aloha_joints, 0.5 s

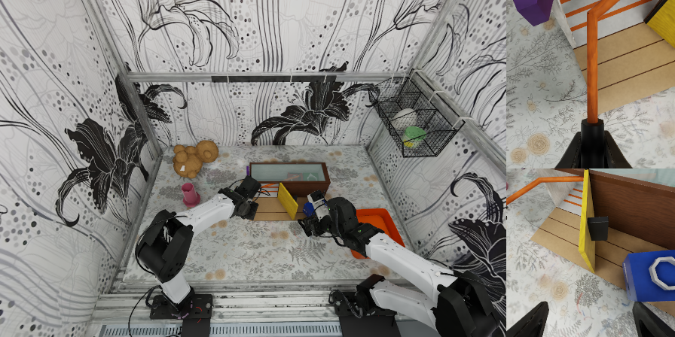R joints 29 61 31 -13 -5 6, 266 -147 123, 61 42 -68, 46 -88 -13, 82. L joints -38 96 64 -35 -6 -15, 318 89 92, 40 -14 -91, -37 -93 -1, 17. Camera -146 69 908, 64 -1 -77, -2 -100 0
[-0.659, 1.674, 1.121, -0.606, -0.102, -0.258, 0.19, 0.498, 1.059, 0.536, -0.225, -0.081, 0.110, 0.92]

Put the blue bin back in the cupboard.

[-0.661, 1.644, 1.097, -0.612, -0.124, -0.274, 0.00, 0.558, 1.227, 0.689, -0.341, 0.258, 0.529, 0.93]
